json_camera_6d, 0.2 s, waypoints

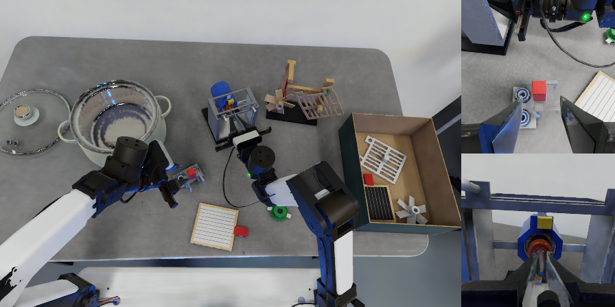R 7 -105 877, -38 -85 36, 92 -33 20, 9. L -125 52 763, 57 -2 82, 51 79 -34, 39. Camera 852, 6 -42 -90
{"right": {"position": [0.007, -0.105, 0.877], "rotation": [0.051, -0.411, -0.910, 0.924, -0.325, 0.199], "gripper": 0.009}, "left": {"position": [-0.125, 0.052, 0.763], "rotation": [0.641, -0.614, -0.460, 0.514, 0.789, -0.336], "gripper": 0.039}}

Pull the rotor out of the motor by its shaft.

{"right": {"position": [0.010, -0.099, 0.874], "rotation": [0.049, -0.413, -0.909, 0.924, -0.327, 0.198], "gripper": 0.000}, "left": {"position": [-0.125, 0.052, 0.762], "rotation": [0.641, -0.615, -0.459, 0.516, 0.788, -0.336], "gripper": 0.040}}
